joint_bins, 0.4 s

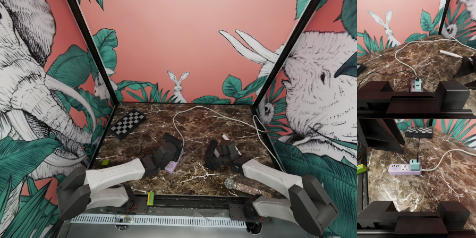R joints 33 73 31 -4 -24 -22, 223 -96 58, 31 69 -65, 91 -42 -2, 36. L joints -52 66 35 1 -25 -10, 254 83 132, 81 -36 -45, -43 -90 -5, 40. Camera -134 48 852, 65 4 -76, 7 -100 1

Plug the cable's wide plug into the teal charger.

128 128 128 128 128 128 123 119 110 131 120 125 126 137
